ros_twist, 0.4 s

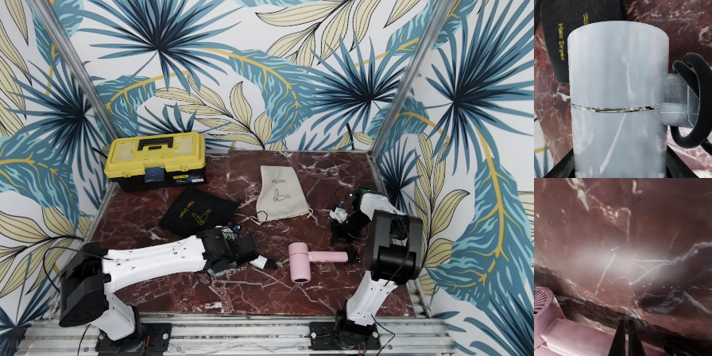R 277 -312 28, -11 34 -93, 1 -94 -35, 0. L 201 98 117, 46 30 -84, -41 -77 -49, 65. Camera -111 -58 886, 62 -2 -78, -1 -100 2

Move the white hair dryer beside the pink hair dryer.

right_twist: {linear: {x: 0.001, y: -0.001, z: 0.001}, angular: {x: 0.00, y: 0.00, z: 0.00}}
right_gripper: {position: 0.000}
left_twist: {linear: {x: -0.080, y: 0.005, z: -0.081}, angular: {x: 0.00, y: 0.01, z: 0.61}}
left_gripper: {position: 0.024}
